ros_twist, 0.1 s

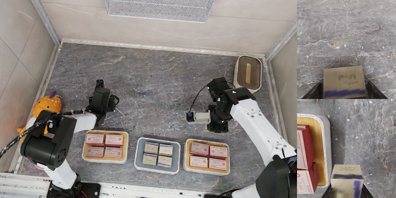R 279 -212 129, -1 0 -100, 100 0 -1, 36. L 408 260 23, 71 14 -69, 17 -98 -2, 64. Camera -25 29 917, 45 2 -89, 9 -100 2

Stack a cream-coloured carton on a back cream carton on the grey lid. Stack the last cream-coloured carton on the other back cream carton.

right_twist: {linear: {x: 0.000, y: 0.000, z: 0.000}, angular: {x: 0.00, y: 0.00, z: 0.00}}
right_gripper: {position: 0.020}
left_twist: {linear: {x: -0.120, y: 0.012, z: 0.030}, angular: {x: 0.08, y: 0.53, z: -0.01}}
left_gripper: {position: 0.065}
